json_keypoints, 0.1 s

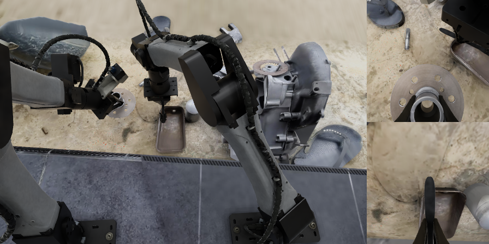R 394 24 83, -4 -2 -100, 2 -100 2, 10. L 377 162 134, 41 -46 -79, -78 -63 -3, 30. Camera 5 -4 775, 41 -5 -91, -5 -100 3
{"right": {"points": [398.6, 27.3, 203.2, 393.6, 39.6, 83.0, 394.2, 9.4, 83.7]}, "left": {"points": [327.7, 217.7, 228.4, 357.2, 146.5, 133.1, 395.8, 177.8, 134.6]}}

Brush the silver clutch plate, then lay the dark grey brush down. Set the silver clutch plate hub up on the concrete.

{"right": {"points": [384.8, 48.7, 227.2, 388.2, 58.7, 107.3, 388.4, 38.7, 107.3]}, "left": {"points": [348.2, 242.3, 215.9, 380.0, 174.2, 121.8, 396.6, 185.4, 121.5]}}
